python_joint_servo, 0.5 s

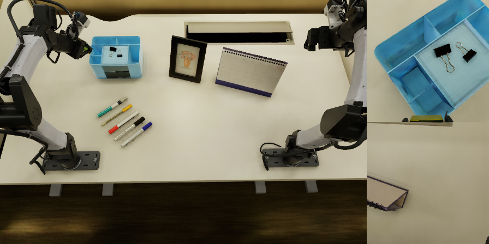R joints -12 78 99 -85 -5 -12, 277 -444 299, 46 -1 -89, 2 -100 2, 92. L joints 1 86 70 -42 24 30, 377 345 174, 50 -39 -78, -58 -81 3, 27. Camera -303 12 972, 42 -2 -91, -2 -100 1
right.servo_j([-0.215, 1.361, 1.723, -1.475, -0.088, -0.214])
right.gripper.move(0.092)
left.servo_j([0.026, 1.501, 1.227, -0.741, 0.420, 0.524])
left.gripper.move(0.027)

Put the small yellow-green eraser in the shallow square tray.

left.servo_j([-0.275, 1.574, 1.299, -0.692, 0.026, 0.005])
left.gripper.move(0.023)
